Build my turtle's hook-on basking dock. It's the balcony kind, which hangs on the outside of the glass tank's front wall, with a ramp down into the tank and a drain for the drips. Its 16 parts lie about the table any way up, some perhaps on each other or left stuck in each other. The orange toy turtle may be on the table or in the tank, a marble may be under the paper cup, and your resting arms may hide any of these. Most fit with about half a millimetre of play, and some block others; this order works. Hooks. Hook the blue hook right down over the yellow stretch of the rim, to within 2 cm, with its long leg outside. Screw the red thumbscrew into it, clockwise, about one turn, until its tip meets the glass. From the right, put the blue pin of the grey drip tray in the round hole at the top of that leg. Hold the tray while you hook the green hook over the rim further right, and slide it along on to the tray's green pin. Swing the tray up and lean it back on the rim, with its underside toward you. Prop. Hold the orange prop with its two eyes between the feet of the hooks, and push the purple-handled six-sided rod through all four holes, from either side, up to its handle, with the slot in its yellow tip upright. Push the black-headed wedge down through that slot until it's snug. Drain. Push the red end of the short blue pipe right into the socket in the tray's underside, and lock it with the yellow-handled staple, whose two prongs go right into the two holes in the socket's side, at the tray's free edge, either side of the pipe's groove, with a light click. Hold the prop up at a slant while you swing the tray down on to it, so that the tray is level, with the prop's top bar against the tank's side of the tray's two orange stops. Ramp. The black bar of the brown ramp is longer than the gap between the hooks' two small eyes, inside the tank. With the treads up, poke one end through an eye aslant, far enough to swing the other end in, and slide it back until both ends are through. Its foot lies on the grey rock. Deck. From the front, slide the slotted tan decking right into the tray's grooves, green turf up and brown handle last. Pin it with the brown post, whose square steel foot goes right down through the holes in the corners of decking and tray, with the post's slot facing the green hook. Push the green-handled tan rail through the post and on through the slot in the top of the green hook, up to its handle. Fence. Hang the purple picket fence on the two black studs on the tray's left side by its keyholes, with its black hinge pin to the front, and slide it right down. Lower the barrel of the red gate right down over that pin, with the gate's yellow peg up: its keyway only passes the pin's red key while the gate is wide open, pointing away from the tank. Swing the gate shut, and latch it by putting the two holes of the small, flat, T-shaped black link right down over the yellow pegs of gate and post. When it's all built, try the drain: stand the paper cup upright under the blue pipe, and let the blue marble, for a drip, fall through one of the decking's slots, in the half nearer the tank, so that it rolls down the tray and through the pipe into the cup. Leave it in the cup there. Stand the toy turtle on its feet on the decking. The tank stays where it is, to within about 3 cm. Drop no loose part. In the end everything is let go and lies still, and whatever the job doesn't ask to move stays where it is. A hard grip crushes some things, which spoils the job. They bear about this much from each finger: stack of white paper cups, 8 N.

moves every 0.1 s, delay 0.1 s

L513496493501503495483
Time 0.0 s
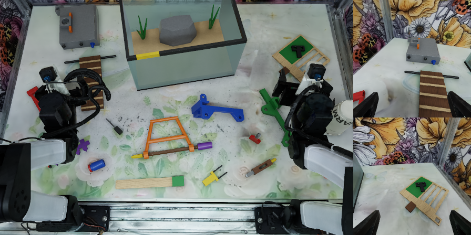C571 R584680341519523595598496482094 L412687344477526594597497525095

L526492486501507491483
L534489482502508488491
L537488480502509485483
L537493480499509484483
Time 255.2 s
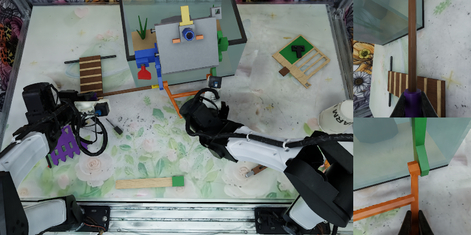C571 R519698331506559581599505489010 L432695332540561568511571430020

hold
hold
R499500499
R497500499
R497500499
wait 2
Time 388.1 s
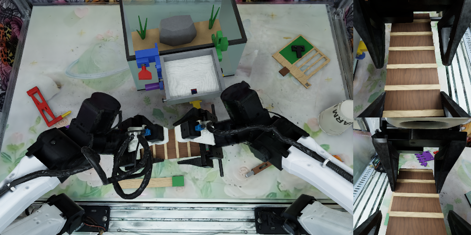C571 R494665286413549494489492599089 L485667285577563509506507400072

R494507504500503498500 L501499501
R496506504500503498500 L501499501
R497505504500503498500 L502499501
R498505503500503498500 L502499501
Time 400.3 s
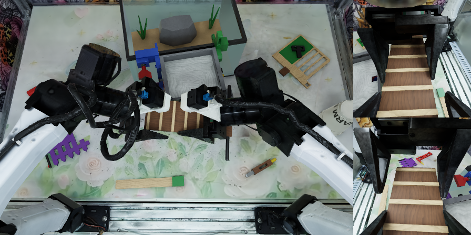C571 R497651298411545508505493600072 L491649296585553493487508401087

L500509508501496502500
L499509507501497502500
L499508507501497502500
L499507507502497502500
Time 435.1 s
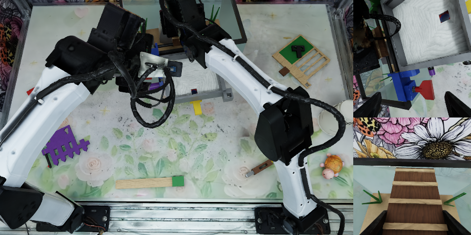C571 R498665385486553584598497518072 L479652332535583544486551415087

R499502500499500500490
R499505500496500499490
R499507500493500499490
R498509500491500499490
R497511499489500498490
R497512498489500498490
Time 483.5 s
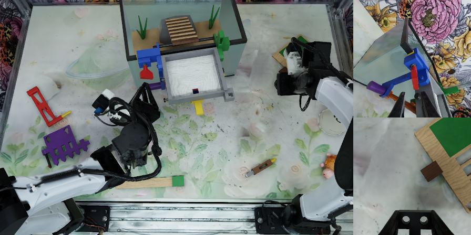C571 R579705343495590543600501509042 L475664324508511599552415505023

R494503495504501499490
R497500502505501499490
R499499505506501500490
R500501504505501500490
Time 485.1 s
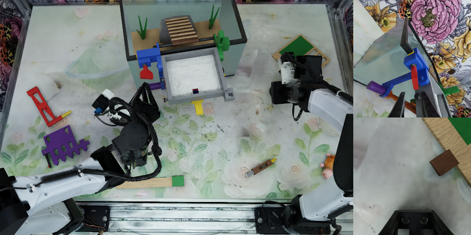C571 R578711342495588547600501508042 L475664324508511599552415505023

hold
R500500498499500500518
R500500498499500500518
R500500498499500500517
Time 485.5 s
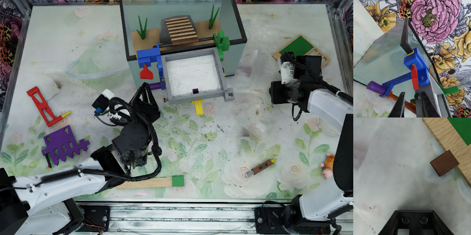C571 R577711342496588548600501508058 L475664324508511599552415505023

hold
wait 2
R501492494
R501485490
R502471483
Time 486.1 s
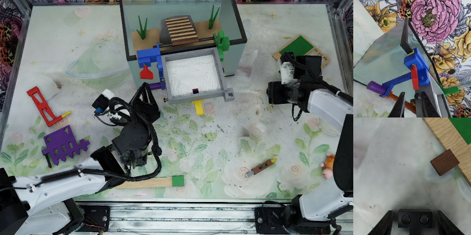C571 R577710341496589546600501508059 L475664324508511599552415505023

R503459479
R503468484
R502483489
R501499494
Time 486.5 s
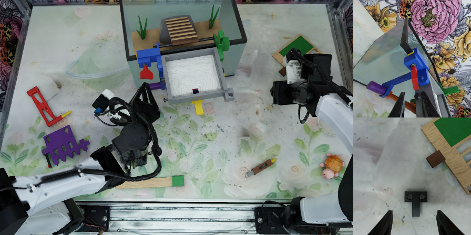C571 R577700337496587548600500508059 L475664324508511599552415505023

R502502497
hold
R502500501
R502499502
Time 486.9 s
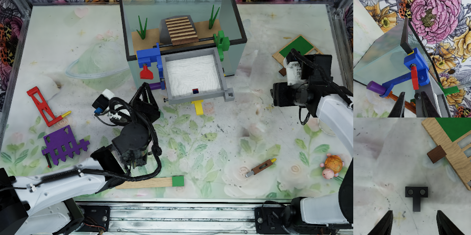C571 R577700335496588546600501508059 L475664324508511599552415505023

R501499502
R501499502
R500499502
R500499502
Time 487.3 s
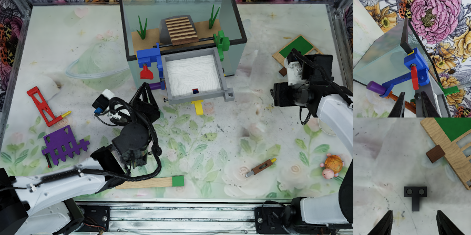C571 R578700335496588546600501508059 L475664324508511599552415505023

R500499502
R500499502
R500499502
R501499507498507501500
R502499512496513503500
R503498516494519505500
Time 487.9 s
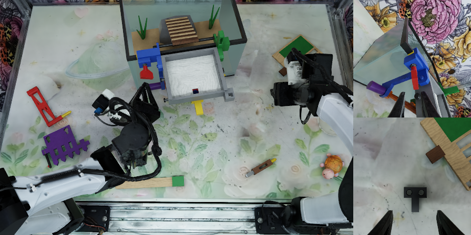C571 R578700337497589546600501505059 L475664324508511599552415505023

R504500514492523505500
R503501512491525505506
R502502510490526505506
R502503508490526504505
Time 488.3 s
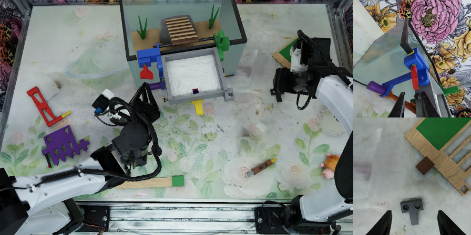C571 R580699344501591540599506484065 L475664324508511599552415505023

R503503507491527503500
R503503506491527502500
R503503506491528502500
R503503507491528501500
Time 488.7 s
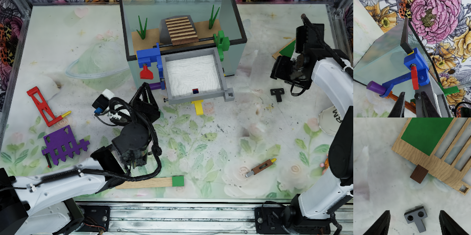C571 R581699350507594533592507461066 L475664324508511599552415505023

R504503507492528501500
R503504505492526500500
R503503502493524499500
R503503499493521498500
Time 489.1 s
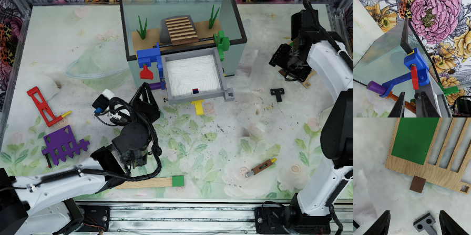C571 R582699356512596526580506440066 L475664324508511599552415505023

R502503495494515498500
R502503496495514498500
R502504497495514498500
R502503501496514497500
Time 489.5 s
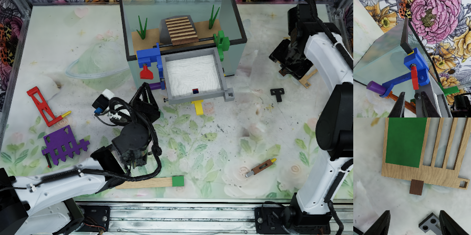C571 R582699357515597521571504430066 L475664324508511599552415505023

R502503501496514497500
R501503497496511497500
R501503494496508497500
R501503492496505498500
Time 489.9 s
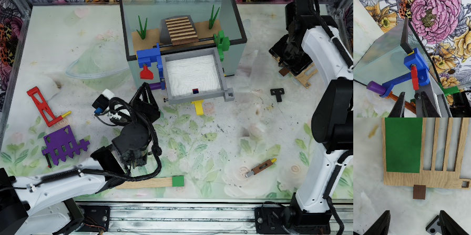C571 R583699359518597519564504423066 L475664324508511599552415505023

R500503493497503498500
R500503495497502498500
R500503495498502498500
R500503496498502498500
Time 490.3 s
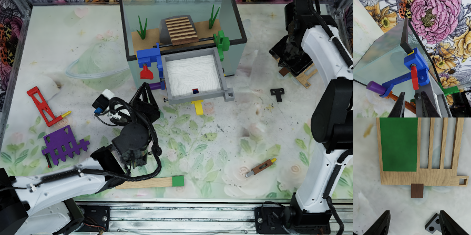C571 R583699358518597517563502422066 L475664324508511599552415505023

R500502497
R500502498
hold
hold
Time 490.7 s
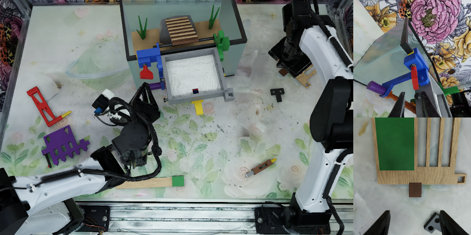C571 R583699357520597516562500421066 L475664324508511599552415505023

hold
hold
R502509502500499500485
R504517503500499500485
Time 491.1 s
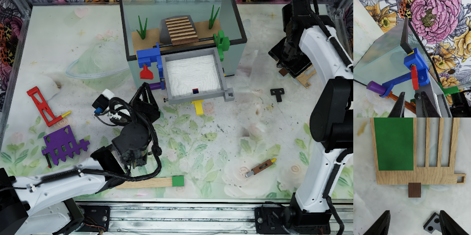C571 R583700357520597516562500421060 L475664324508511599552415505023

R505522503500499499492
R505520502
R505518502
R505514503
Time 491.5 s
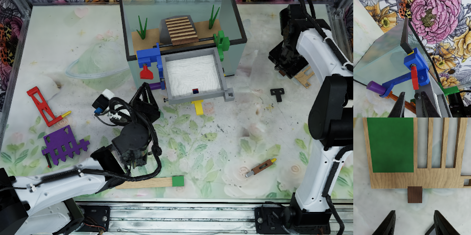C571 R583705358520597515562499421052 L475664324508511599552415505023

R505514502
R505515501
R505512500
R505512500
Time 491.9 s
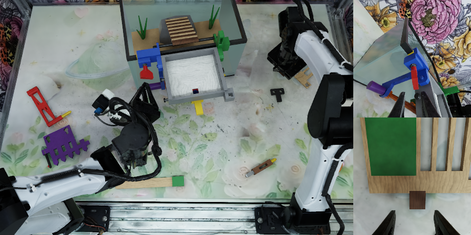C571 R583708359520597516562500421052 L475664324508511599552415505023

R506512501
R507513500
R507512499
R506509498
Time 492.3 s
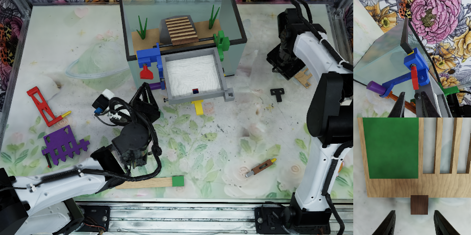C571 R583710359521597516562500421052 L475664324508511599552415505023

R505506499
R505505499
R504505498
R504505498
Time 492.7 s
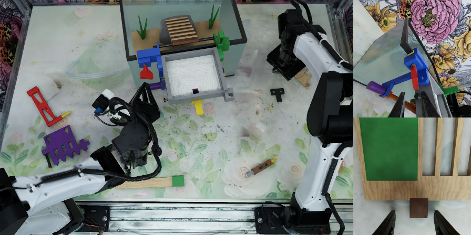C571 R584710359521597516562500422052 L475664324508511599552415505023

R502504498
hold
hold
hold
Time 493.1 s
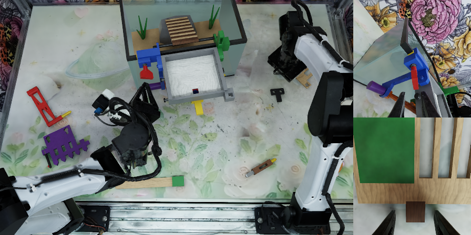C571 R585711359521597516563499422052 L475664324508511599552415505023

hold
hold
R500500500499500500460
R500500500500500500460
R500500500500500500467
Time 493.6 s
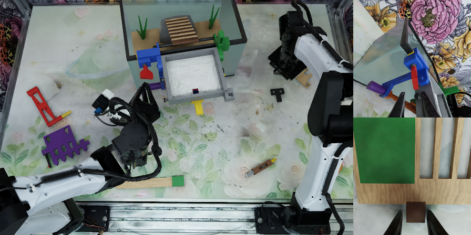C571 R585711359521597516563500422023 L475664324508511599552415505023

R500499500500500500478
R500500499499500500478
R500499499499500500478
R500490500
R500480499
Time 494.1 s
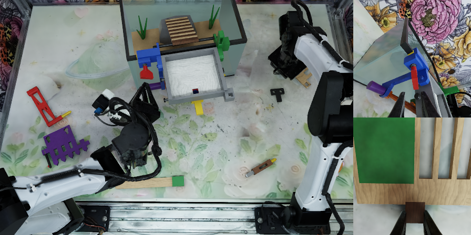C571 R585711359521597516563499422023 L475664324508511599552415505023

R500465500
R500452502
R500458503
R500469501
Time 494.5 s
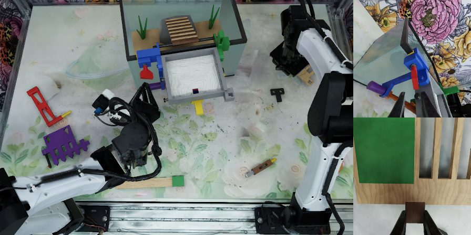C571 R585704359521597514563498422023 L475664324508511599552415505023

R500480498
R500481500503500500490
R500481503504500500490
R500481504505500500490
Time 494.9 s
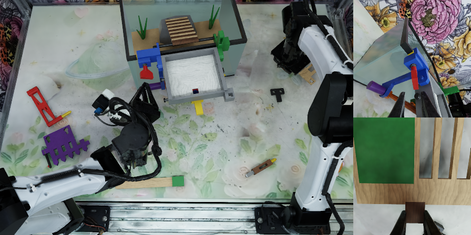C571 R585704358521597511563496422023 L475664324508511599552415505023

R500481505505500500490
R500482505505500500490
R500488504504500500490
R500495503
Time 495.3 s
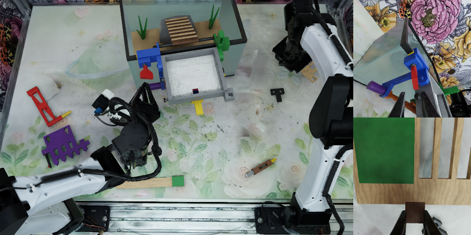C571 R585699359521597515563499422023 L475664324508511599552415505023

hold
R500503500
R500503500
R500503500
R500503500
R500503500
R500503500
R500503500
R500503500
R500503500
R490493494500498500490 L503503494500505501500
R479484489501495500490 L506505488500509503500
R472475483502494500490 L508506482500513505500
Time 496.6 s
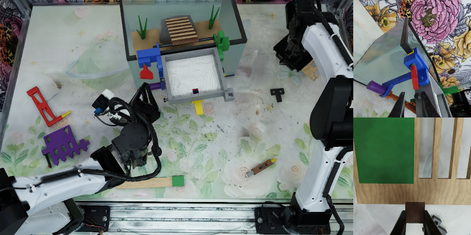C571 R584698358521597516563499423023 L475665323510511599553415504023

R474475484502495500490 L507504486500511504500
R474471483503495501490 L508504486500512504500
R476473479503496501490 L509507485500513505500
R473474473502495500490 L510509481500515507500
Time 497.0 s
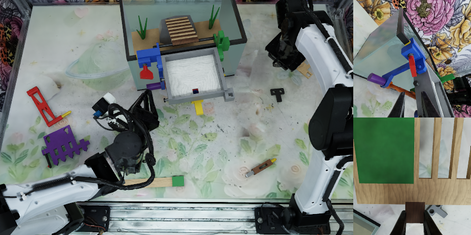C571 R575690355519596521569502428023 L477666318522511597555417497023

R478479478501496500490 L509507486500511505500
R478478478502496500490 L509506486500512505500
R479479475502497501490 L510509484500513506500
R476476469501496501490 L510511480500515507500
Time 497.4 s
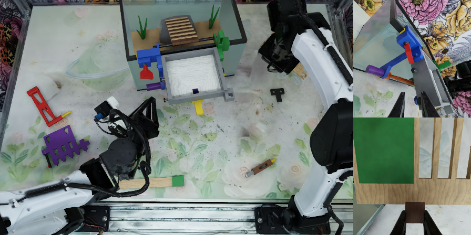C571 R568683349517596524574504432023 L479667314533511594558419490023

R481479475501497500490 L508509485500512506500
R481479475502497501490 L509509485500512506500
R483482470502497500490 L509511484501513507500
R480481464501496500490 L510513480501515507500
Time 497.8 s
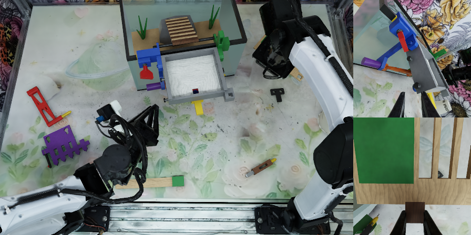C571 R561676343515595528578506437023 L482668309544512589559421482023

R484484472501497500490 L508511485501512506500
R486483472502497501490 L509508487501512505500
R488485468502497501490 L509507487502513505500
R485484460502495501490 L510509486502515506500
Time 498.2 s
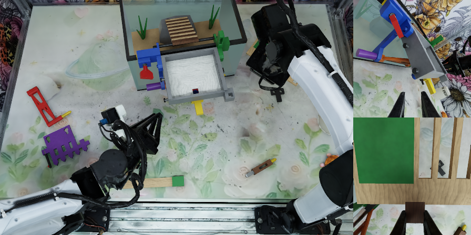C571 R555670335512594531581509442023 L484670305554513583560424473023

R487485469502496501490 L507507489502512504500
R489486469502496501490 L507506492503512504500
R491489467501496501490 L507506493503513504500
R489489459501495500490 L509506493504515504500
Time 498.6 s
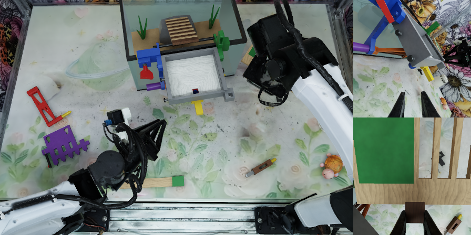C571 R550664326508593535585512449023 L486672302563515576559428465023

R491490467501496500490 L508504494503512503500
R495490466502496501490 L509505495504513503500
R498493464501496501490 L509505497504514503500
R497494456501495501490 L510507498505516503500
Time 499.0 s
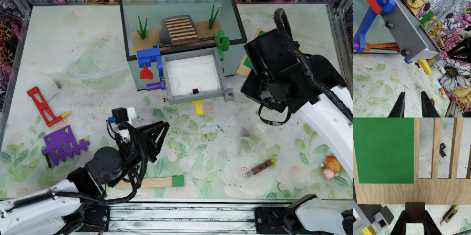C571 R546660315504592538589515456023 L488674301571515569557431456023

R496494467501496501490 L508504497504513502500
R499496467502496501490 L510502495505514501500
R502499464501495501490 L510500495506515500500
R501499455501493501490 L510502498507516501500
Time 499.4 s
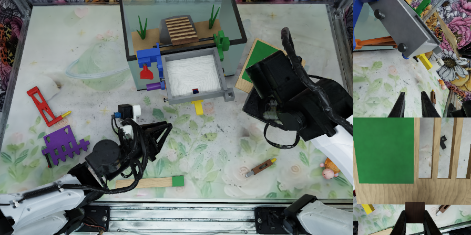C571 R544657304499591541591518464023 L490677301578516560554433448023

R502497466501495501490 L508500497506513500500
R505500467501495502490 L510495496508514499500
R509506466501495501490 L511493497509515498500
R510508457501492501490 L511495499509516499500
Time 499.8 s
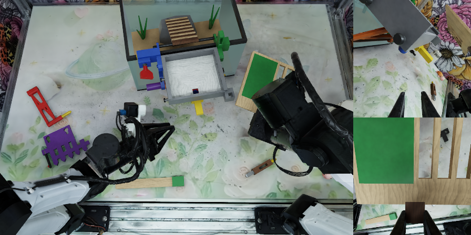C571 R544655292492590543594522473023 L492680301585517550548436440023

R508505468501495501490 L510492500508513498500
R510507470501494502490 L512490499510515497500
R511513469500492501490 L512492499511516497500
R511517466499491500490 L511495500511516498500
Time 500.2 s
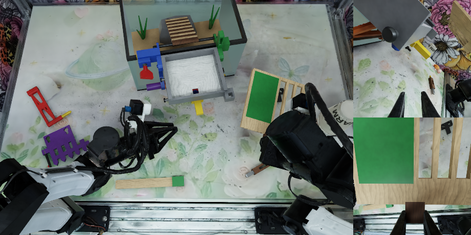C571 R546656281485588545595525483023 L494682301591516540540439432023

R504512467498489499490 L509492498509512498500
R496510471497488497490 L506488497508508497500
R480506482495488493490 L504489498506505497500
R469502492494489489490 L502492500505502498500
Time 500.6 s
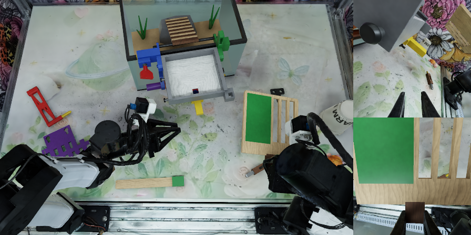C571 R545657270476588540597526500023 L496681300594513531533442425023

R473499500496494491490 L501494502504501498500
R468499503497495492490 L501495503503501498500
R467501502498495492490 L501496503
R460499501498494492490 L500496502
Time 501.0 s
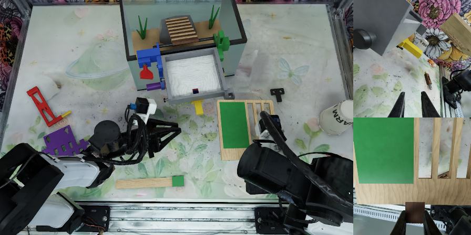C571 R535658270485593533599514508023 L496680301595511531531443424023

R470499502499496494490 L500497501
R475505502498497494490
R479507501499497495490
R477505500499497495490
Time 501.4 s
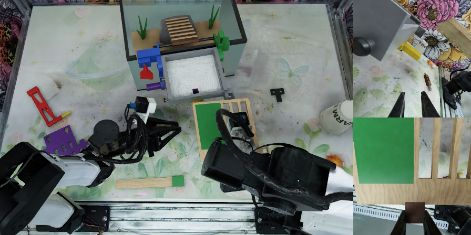C571 R525659272491595529599506512023 L496680301595510530531444423023

R477507499499496495490
R481506500499497496490
R487505502
R491505504
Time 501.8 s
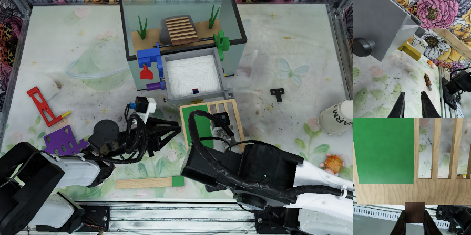C571 R519662272495596527599501515023 L496680301595510530531444423023

R493506505
R493507506500499499490
R494509506
R495510507
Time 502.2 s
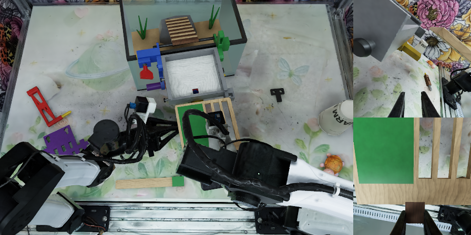C571 R517662273494596528599501517024 L496680301595510530531444423023

R496509505
R498508503
R499508500
R500508500499499497490
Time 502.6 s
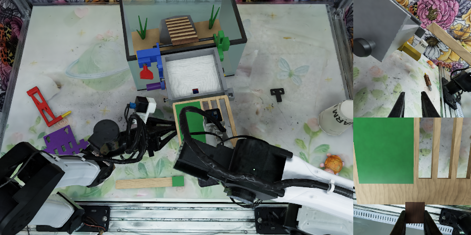C571 R516663275493596528599502517024 L496680301595510530531444423023

R501508500499499497490
R501508500499499497490
R501507500
R501504500
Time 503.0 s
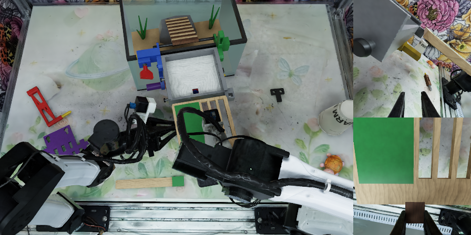C571 R516664275495596528598500518024 L496680301595510530531444423023

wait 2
R499501502
R499501505
R499501505500501500490
R498500505
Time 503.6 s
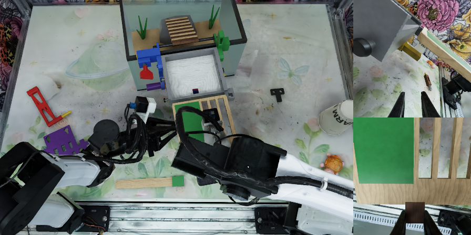C571 R516665276495596528598500517024 L496680301595510530531444423023

R498500505
R498500504
R497499503
R497499501
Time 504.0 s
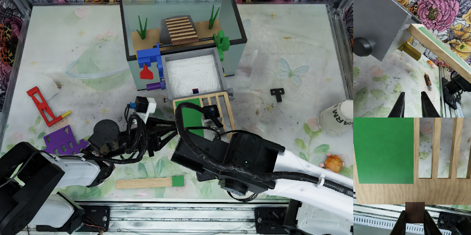C571 R516665278496596529599499517024 L496680301595510530531444423023

R497498501
R497498501
R496498501
R496498502
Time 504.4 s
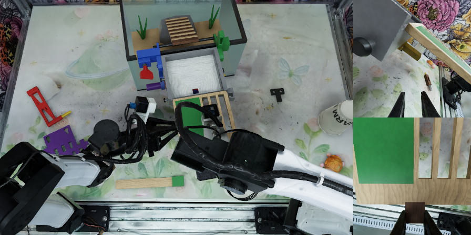C571 R516665278496596529599499517024 L496680301595510530531444423023

R496498502
R496498502
R496498502
R496498501
R496499501
R496500501
